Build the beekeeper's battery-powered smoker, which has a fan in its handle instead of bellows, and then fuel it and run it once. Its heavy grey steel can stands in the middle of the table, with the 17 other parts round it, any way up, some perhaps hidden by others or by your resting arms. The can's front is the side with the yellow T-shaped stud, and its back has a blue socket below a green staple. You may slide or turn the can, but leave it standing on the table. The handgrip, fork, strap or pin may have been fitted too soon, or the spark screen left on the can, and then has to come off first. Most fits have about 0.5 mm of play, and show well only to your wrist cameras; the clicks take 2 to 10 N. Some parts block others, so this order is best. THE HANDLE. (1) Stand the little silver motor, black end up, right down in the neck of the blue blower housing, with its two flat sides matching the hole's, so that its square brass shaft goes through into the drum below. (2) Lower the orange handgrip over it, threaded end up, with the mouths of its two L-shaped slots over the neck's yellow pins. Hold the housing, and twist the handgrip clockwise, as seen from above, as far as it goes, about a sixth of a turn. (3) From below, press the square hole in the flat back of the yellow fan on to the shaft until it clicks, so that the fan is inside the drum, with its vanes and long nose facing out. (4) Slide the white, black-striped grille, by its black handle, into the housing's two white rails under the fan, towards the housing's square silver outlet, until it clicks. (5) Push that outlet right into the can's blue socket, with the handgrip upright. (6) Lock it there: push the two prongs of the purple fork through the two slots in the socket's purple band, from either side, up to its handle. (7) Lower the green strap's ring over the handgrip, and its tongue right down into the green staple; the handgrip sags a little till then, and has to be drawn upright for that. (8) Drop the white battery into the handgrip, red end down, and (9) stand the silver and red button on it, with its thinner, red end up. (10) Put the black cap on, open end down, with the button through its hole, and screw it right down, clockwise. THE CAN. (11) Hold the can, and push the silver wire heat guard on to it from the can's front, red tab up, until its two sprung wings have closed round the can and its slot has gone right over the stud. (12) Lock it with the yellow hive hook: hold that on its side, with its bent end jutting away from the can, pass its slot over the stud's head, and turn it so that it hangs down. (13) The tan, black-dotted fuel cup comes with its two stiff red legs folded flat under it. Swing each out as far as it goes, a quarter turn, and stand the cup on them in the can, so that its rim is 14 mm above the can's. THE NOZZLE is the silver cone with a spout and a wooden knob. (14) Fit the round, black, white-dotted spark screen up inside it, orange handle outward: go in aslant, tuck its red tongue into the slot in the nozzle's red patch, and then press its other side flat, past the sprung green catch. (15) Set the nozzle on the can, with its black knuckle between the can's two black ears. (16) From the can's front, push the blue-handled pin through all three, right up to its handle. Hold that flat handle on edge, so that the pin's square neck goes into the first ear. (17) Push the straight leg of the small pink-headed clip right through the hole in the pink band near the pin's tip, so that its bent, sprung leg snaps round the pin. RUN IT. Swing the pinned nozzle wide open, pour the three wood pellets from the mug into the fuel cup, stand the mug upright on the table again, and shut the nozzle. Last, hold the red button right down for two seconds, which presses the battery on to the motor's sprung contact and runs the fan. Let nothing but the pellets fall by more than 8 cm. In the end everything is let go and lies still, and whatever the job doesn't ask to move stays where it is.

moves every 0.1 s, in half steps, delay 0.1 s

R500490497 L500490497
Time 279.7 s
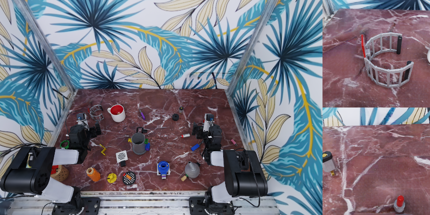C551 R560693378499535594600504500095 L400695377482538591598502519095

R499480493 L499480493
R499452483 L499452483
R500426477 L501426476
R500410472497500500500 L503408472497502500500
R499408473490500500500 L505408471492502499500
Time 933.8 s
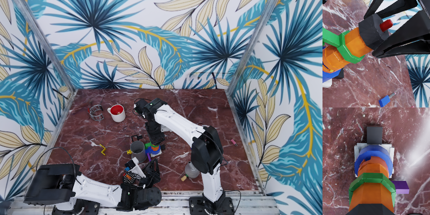C551 R495686346498600497539498408059 L495684320529520594556417501023

R497500503503382500500
R497498503503374500500
R497498503503368500500
R495498504503366500500
R495498504504366502500
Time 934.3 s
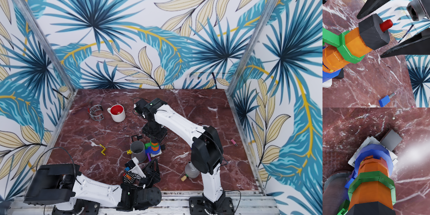C551 R495686346500600497588499453059 L495684320529520594556417501023

R494498505504366502500
R494500505506366501500
R494500505504402502500
R494500505504436502500
R494500505504466502500
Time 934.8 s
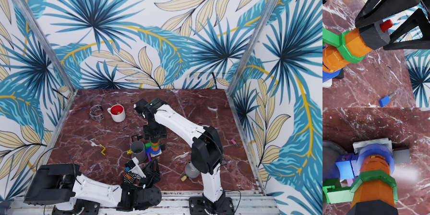C551 R494686346501600498598499521059 L495684320529520594556417501023

R494500505504480502500
R494500505503488503500
R494500505503492503500
R494500505503494503500
R494500505
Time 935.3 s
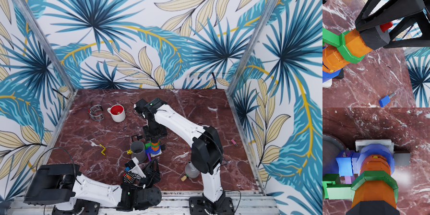C551 R494686346501600498595500530059 L495684320529520594556417501023

R494500505
R494500505
R494500505
R495500504
R497500503
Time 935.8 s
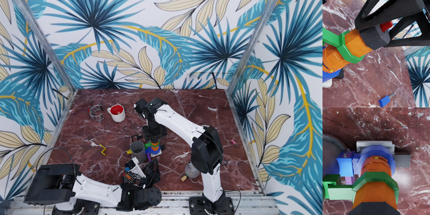C551 R494686347501600498595500532059 L495684320529520594556417501023

hold
hold
R500500500500500500469
R500500500500500500469
R500500500500500500482
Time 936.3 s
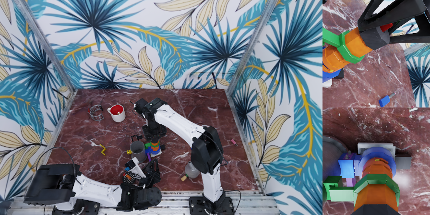C551 R494686347500600499595500532046 L495684320529520594556417501023

R499500498500500500487
R499500498500500500487
R499500498500500500487
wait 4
R500500500500506500490
R500500500500510500490
R500500500500522500490
R500500500500532500490
R502502499497544500490
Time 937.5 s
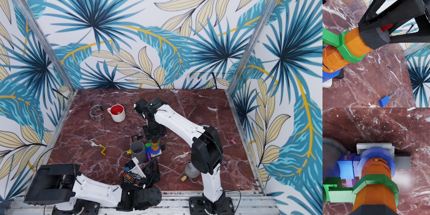C551 R494686347500600499595500530042 L495684320529520594556417501023

R502502499497552500490
R502502499497552500490
R502502499497552500490
R500502500497542500490
R500502500499534498490
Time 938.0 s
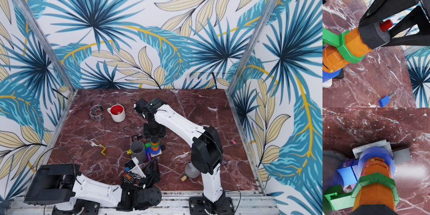C551 R494686347500600499600500502042 L495684320529520594556417501023

R500502500499522498490
R500502500499514498490
R500502500499510498490
R500502500499506498490
hold
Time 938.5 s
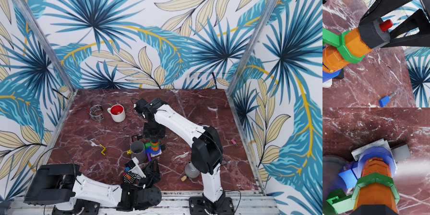C551 R494686347500600499600500492042 L495684320529520594556417501023

hold
R500502500499518498490
R502502499499532498490
R500502500499542498490
R500502500499546498490
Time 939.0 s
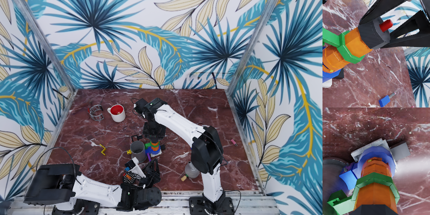C551 R494686347500600499599500484042 L495684320529520594556417501023

R500502500499536498490
R500502500499522498490
R500502500499512498490
R500502500499506498490
hold
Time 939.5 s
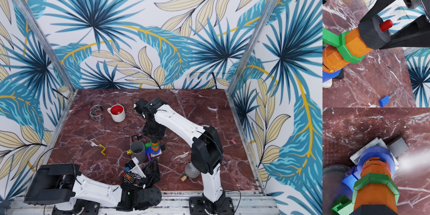C551 R494686347500600499595500468042 L495684320529520594556417501023

hold
R500502500499510498490
R500502500499514498490
R500502500499528498490
R500502500499538498490
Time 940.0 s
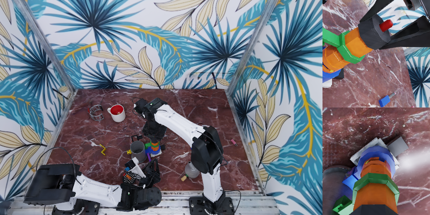C551 R494686347500600498594500465042 L495684320529520594556417501023

R500502500499548498490
R502502499499552498490
R502502499499544498490
R500500500499536498490
R500500500499524498490
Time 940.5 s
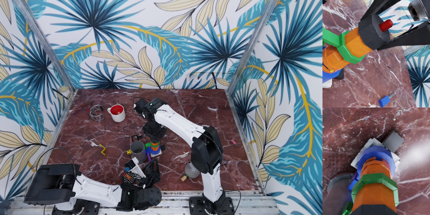C551 R494686347499600498581499442042 L495684320529520594556417501023

R500500500499514498490
R500500500500508500490
hold
hold
R500500500499506498490
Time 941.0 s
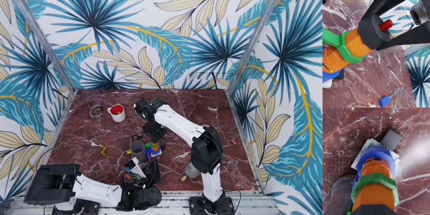C551 R494686347499600498577499436042 L495684320529520594556417501023

R500500500499510498490
R500500500500518500490
R500500500500526500490
R500500500500536500490
R500500500500544500490
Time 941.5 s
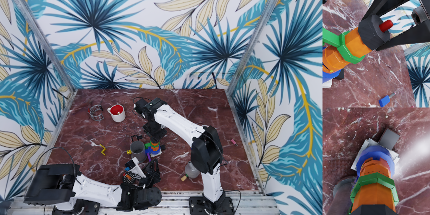C551 R494686347499600498571499430042 L495684320529520594556417501023

R500500500500546500490
R498500501500544500490
R498500504502538499490
R499502506503530500490
R498502507504520499490
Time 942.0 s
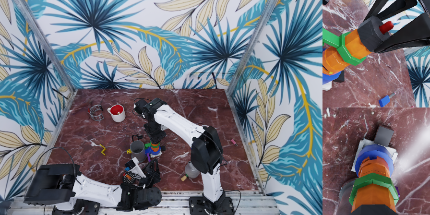C551 R495686346499600496554497416042 L495684320529520594556417501023

R499502508504514499490
R499500511504510499490
R499500511504508499490
R499500511504508499490
R499502511504506499490
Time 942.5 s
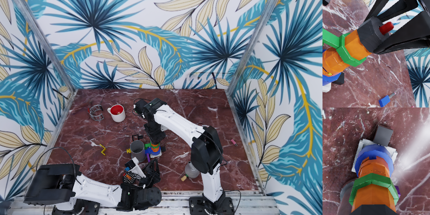C551 R495686345499600496550497414042 L495684320529520594556417501023

R499502511506506501490
R499500511506506501490
R499502511504506499490
R499500511504506499490
R499502511504506499490
R499500511506506501490
R499500511506506501490
R499500506503504500519
R500500500502502499519
R501498494500500500515
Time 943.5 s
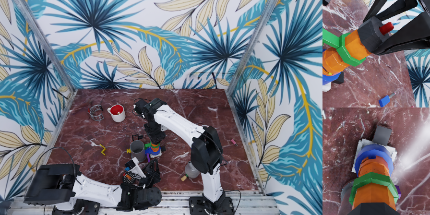C551 R495686345499600496549497413045 L495684320529520594556417501023

R502498493
R502500493
R502500493
R503500495
R503500495
R503500495
R503500495
R503498495
R503500495
R503500495
R503500495
R503500495
R505498496
R505490496 L497488503
R503482497 L495478504498500501500
R512460498503494500500 L475466520494500505500
R517440502507492502500 L456456535489500509500
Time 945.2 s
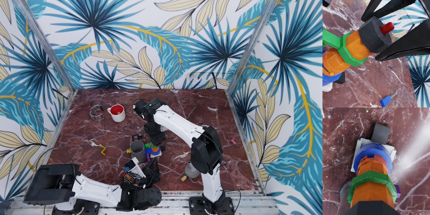C551 R494686345499600496549497413059 L495684320529521593558419501023

R542416507520478502500 L427464559483502514500
R567398510530468502500 L401488578478504523500
R600386512544452500500 L381520586472508535500
R626388516553444498500 L380538584469512541500
R633402518556438493500 L385542580466516540500
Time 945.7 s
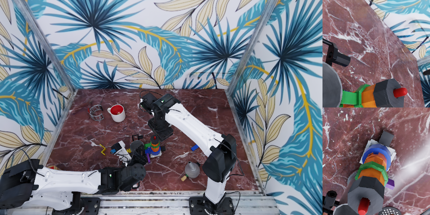C551 R503669344493599510562512423059 L477677335523532592562422512023

R624408526561434492500 L388544575464520542500
R609428523554432484500 L391544572463522540500
R602444518545434476500 L395544570462524539500
R589466508535438467500 L400540571462526536500
R582482500527442460500 L407524575466528530500
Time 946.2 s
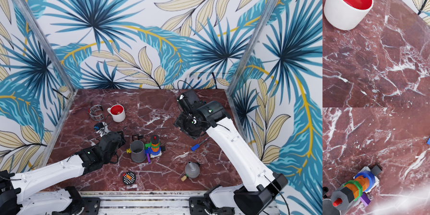C551 R528653343487592536584529455059 L448684355511556582577443529023

R573492492521448460500 L413516580469528528500
R571494492518454462500 L412518582469528528500
R562494494515460465500 L409518581469528528500
R557494495514464466500 L403516584470526527500
R549496497512470470500 L405512582473524527500
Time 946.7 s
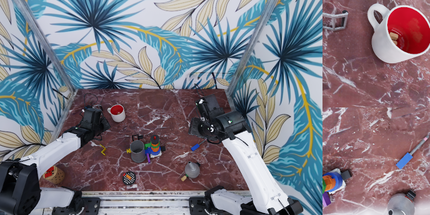C551 R541651340493590543597515482059 L424688373502574567587466535023

R546498496510474474500 L405512580473522527500
R538498500510478477500 L413512570476520524500
R532496502508482481500 L417512562476516522500
R525496505507486484500 L429510549479514519500
R519496508506490488500 L437508543483512517500
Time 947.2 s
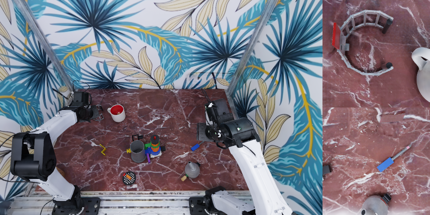C551 R548651337498589546600505496059 L405691389494583555593484534023

R513498507505494491500 L448508534486510514500
R510498510505496493500 L451508532487508513500
R510498510505500496500 L459510526489504509500
R509496511505500496500 L466512522493502508500
R507496512505500496500 L474514516497502505500
